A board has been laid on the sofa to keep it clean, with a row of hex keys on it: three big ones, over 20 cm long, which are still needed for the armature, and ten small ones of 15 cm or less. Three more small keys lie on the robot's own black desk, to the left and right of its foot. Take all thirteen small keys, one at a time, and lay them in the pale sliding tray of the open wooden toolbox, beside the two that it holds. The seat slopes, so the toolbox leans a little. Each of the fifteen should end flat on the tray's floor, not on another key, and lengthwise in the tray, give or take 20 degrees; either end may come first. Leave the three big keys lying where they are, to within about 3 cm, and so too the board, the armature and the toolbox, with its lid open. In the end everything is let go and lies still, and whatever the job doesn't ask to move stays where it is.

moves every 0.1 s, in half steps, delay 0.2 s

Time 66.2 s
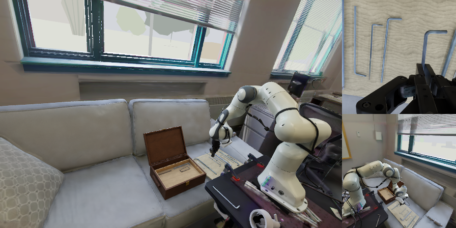C525 R625723532504599490428495430004e635560482

R353456396499422506496
R354464409501420506496
R350472420502420508496
R347478426502418508496
R344482431500420508496
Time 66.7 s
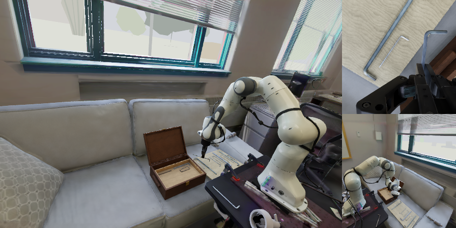C525 R596713512507599490466493406004e619549473

R340486434499420506496
R339494438499424504496
R336500443499426504496
R334516445498432502496
R332534445498438502496
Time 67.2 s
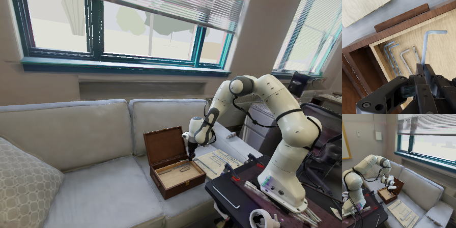C525 R570711497508599494510493401004e607547465

R355564457498450502496
R377586465498462502496
R420602485498476502496
R451608501498486502496
R474598513499490504496
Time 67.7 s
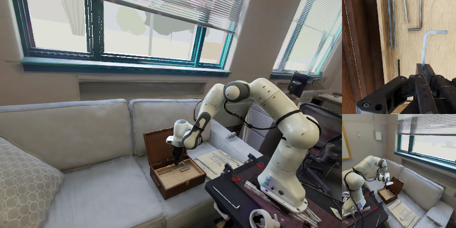C525 R541714482509600496544493411004e596555456

R483586520499494504496
R482566520499494504496
R479554518501494504496
R479540518501496506496
R481534516501496504496
